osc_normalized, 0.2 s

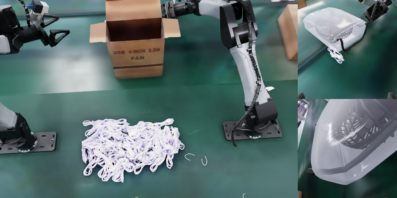R 539 -94 51, 8 95 -30, 63 -28 -72, 73. L 411 278 149, 53 -80 -28, -83 -55 1, 85. Camera -235 -30 809, 43 -1 -90, -6 -100 -2

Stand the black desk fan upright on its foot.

[0.033, 0.017, 0.011, 0.005, 0.203, -0.082, -0.68, 0.000, 0.000, 0.000, 0.000, 0.000, 0.000, -0.84]
